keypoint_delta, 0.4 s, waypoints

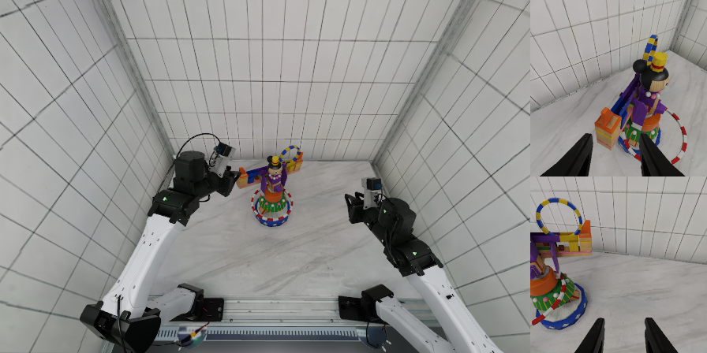R 292 582 410, -20 31 93, 98 4 20, 33. L -100 513 456, 50 41 76, 83 3 -56, 37. Camera 893, 0 76 65, 100 0 0

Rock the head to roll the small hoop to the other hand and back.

R500488500481495492488493502 L474530464468480540447479520
